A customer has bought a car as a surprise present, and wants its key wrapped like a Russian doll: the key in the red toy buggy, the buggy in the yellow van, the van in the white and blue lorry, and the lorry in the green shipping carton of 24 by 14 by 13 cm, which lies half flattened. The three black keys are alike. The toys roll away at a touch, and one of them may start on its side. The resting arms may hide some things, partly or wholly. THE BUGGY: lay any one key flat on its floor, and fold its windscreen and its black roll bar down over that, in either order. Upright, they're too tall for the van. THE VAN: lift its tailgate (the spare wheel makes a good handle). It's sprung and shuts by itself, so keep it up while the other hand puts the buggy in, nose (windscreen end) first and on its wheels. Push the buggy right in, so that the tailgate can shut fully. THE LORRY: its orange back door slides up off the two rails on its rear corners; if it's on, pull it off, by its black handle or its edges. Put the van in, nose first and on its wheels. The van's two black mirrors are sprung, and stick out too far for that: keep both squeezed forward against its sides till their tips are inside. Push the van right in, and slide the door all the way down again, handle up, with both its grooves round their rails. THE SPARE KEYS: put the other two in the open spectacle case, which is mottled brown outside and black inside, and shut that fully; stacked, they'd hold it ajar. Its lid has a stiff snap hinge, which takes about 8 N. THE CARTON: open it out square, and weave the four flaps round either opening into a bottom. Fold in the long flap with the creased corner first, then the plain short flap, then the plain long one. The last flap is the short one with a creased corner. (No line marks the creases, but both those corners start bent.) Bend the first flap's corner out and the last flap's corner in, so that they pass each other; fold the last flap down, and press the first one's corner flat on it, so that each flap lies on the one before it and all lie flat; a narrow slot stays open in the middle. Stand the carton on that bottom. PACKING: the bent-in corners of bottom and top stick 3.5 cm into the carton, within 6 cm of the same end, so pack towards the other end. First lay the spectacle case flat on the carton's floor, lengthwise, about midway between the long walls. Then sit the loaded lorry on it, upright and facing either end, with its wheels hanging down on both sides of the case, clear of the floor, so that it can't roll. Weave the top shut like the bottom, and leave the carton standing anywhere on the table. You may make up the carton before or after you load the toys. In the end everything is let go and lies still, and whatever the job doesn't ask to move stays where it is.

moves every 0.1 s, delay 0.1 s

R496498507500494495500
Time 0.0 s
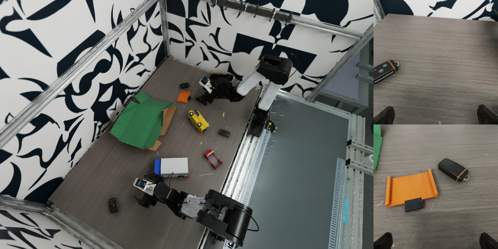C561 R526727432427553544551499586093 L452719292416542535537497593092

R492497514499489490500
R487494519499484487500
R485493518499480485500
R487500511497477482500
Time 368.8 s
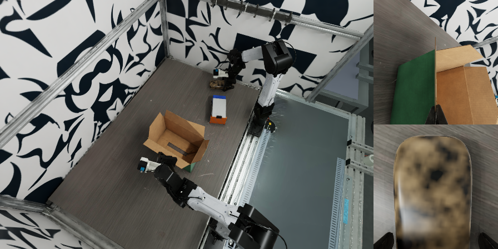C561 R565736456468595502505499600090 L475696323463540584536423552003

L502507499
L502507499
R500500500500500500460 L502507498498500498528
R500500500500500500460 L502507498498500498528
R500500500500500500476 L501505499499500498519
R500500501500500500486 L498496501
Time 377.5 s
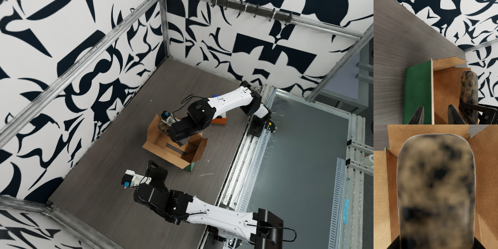C561 R493692343460588527555500583062 L469680305464542583535423554029

R497490503501501504490
R497490503501501504490
R497490503501501504490
R497490503501501504490
R497490503501501504490
R497490503501501503490
R498490503501501503490
R499493503
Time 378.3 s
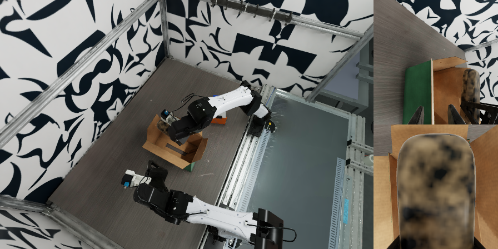C561 R492690344458586527555501583062 L469680305464542583535423554029

R501500503
R501501503
R501501503
R496510503501496497490
R491520504501491494490
R492533503498491489490
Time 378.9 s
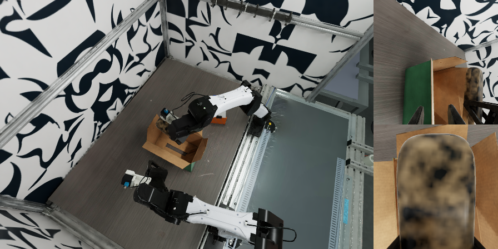C561 R491689344456586527555502584062 L469680305464542583535423554029

R495542500494493485490
R499550495493494485490
R502555491492495485490
R503555490493495488490
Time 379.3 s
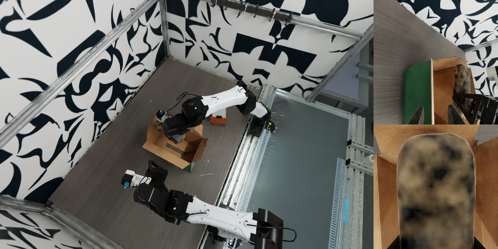C561 R489698347464591523552499585062 L469680305464542583535423554029

R502552490494496491490
R500551491495496494490
R499546492496497497490
R498533492496497499490
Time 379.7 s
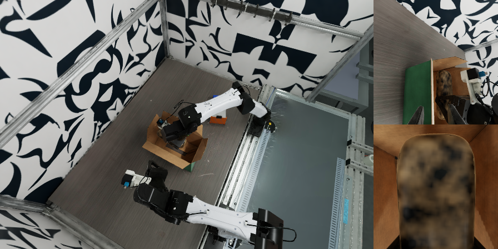C561 R491714346472594520551497586062 L469680305464542583535423554029

R497525493496498500490
R497520493496498500490
R499521495497498499490
R502520496497498498490
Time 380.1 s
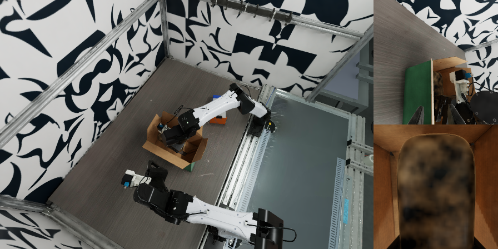C561 R489721346471594519551498586062 L469680305464542583535423554029

R503520497498498498490
R503518497498498497490
R503517496498498497490
R503514497498498497490
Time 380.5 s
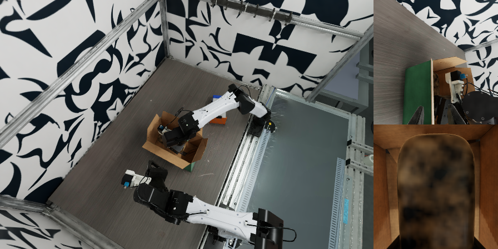C561 R489725345471594518551499586062 L469680305464542583535423554029

R504518497498497497490
R506520498499497496490
R506519498499497496490
R505514497498498496490
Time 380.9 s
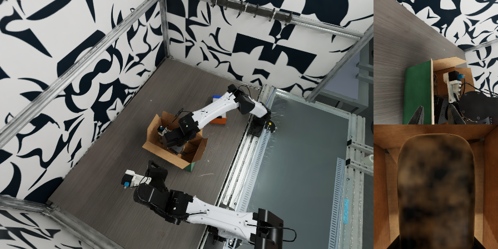C561 R489727345470594518551500586062 L469680305464542583535423554029

R505512497498498496490
R506512498499498496490
R506511498499498496490
R506512498499498496490
R506512498499498496490
R507512498499498495490
R507512498499498495490
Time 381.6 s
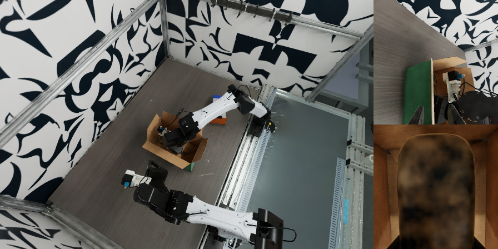C561 R488727345469594517551501586062 L469680305464542583534423554029

R507512499499498495490
R507512499499498495490
R507512498499498495490
R507512498499498495490
R507512498499498495490
R507512498499498495490
R507512498499498495490
R507511499499498495490
R506510500500498496490
R505507501500499497490
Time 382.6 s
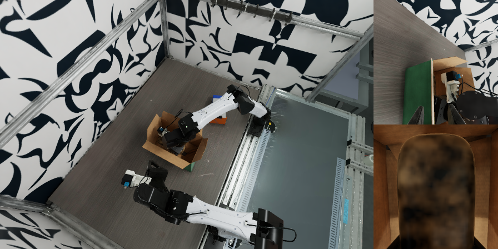C561 R489728344471594516550501587062 L469680305464542583534423554029

R504505501
R503504501
R503503501
R502503501
R502503501
R502502501
R502502501
R502506500
R502509500
R502512500
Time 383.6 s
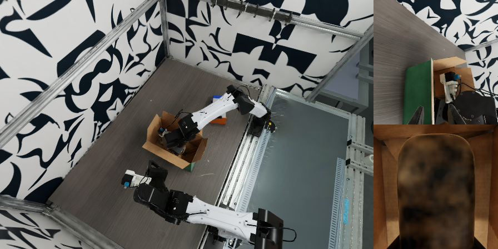C561 R490729345472595516549500587062 L469680305464542583534423554029

R501514500
R500511500
R500511499
R499510499
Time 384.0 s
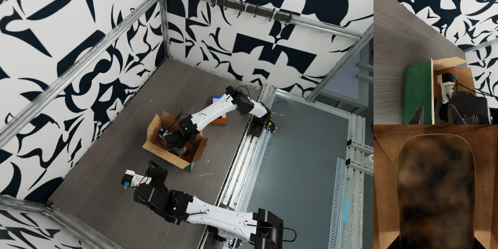C561 R490732345473595516549499587062 L469680305464542583534423554029

R499509499
R499507499
R500505499
R500503500
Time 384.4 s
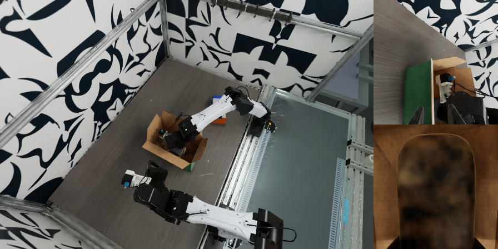C561 R490734345473595516549500587062 L469680305464542583534423554029

R501503500
R500503500
R501503500
R501503500
R501503500
R501503500
R501503500
R501502500
R501502500
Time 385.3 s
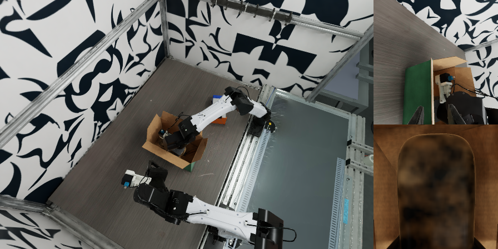C561 R490734345472595516549500587062 L469680305464542583534423554029

R501502500
R501502500500499499514
R501502500500500499510
R501502500500500499508
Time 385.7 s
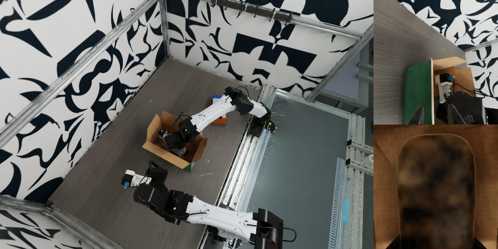C561 R490735345472595516549500587068 L469680305464542583534423554029

R502502500
R503502500
R503502501
R503492501
R503483500
R503471500
R502460500
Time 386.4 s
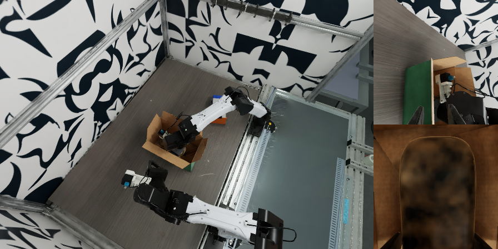C561 R489733345472595516549500587072 L469680305464542583534423554029

R503454500
R506451501
R508449500501500499500
R511450500
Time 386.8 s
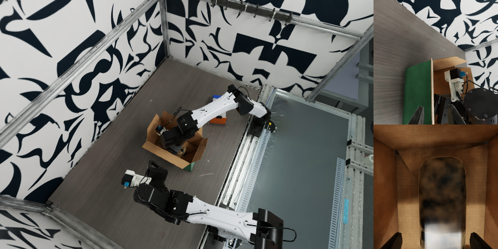C561 R487722344470594515549501587072 L469680305464542583534423554029

R512450500502499500500
R512451503503500500500
R511452504505500503500
R510451503507500506500
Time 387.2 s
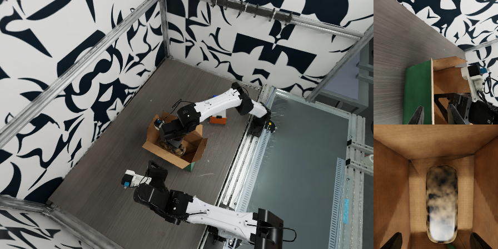C561 R487708344468594515549503587072 L469680305464542583534423554029

R511460502509500507500
R510462501509500508500
R508463502507501509500
R506459503506501511500
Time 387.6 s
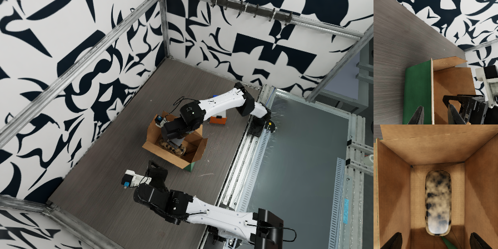C561 R488701344464591522548498588072 L469680305464542583534423554029

R505463504503501510500
R505469502502501508500
R504478501501501505500
R504484500501501503500
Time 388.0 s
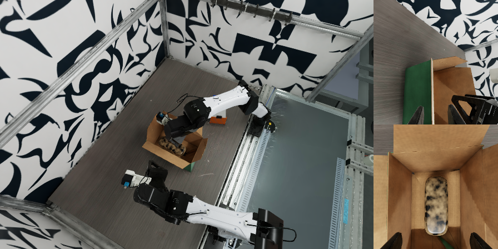C561 R489695345458588525548498588072 L469680305464542583534423554029

R504486499501501503500
R504486499501501503500
R504487498
R504487498
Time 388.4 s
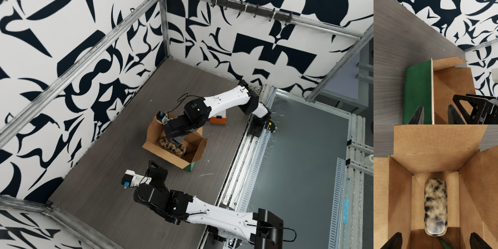C561 R489694345458587525548498587072 L469680305464542583534423554029

R504487498
R504488498
R504488498
R504488498
R504488498
R504488498
R504488498
R504488498
R504489498
R503490499
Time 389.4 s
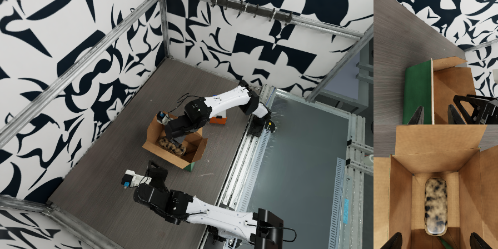C561 R489694345457587526548498587072 L469680305464542583534423554029

R503490500
R503490500
R503490500
R503490500
R503490500
R503490500
R503490500
R503490499
R502490499
R501491500
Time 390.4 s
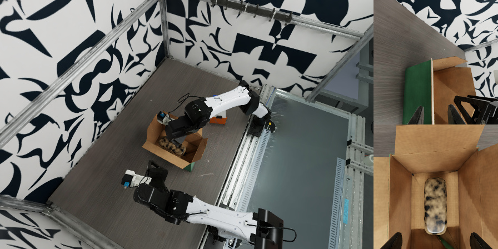C561 R489693345457587526549498587072 L469680305464542583534423554029

R501493501
R501495501
R501495501
R508485507497507503500
R515475513495514506500
